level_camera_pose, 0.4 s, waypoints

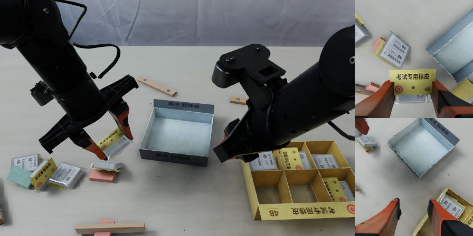R 86 350 299, -37 87 33, 79 10 61, 39. L -110 386 333, 34 94 -5, 75 -24 62, 45. Camera 476, -1 71 71, 100 1 0
R521588325463587533579510561039 L473596333534594495575476562045

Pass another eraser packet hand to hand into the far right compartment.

R507586324440577523579552532040 L480589328549587500543475587000
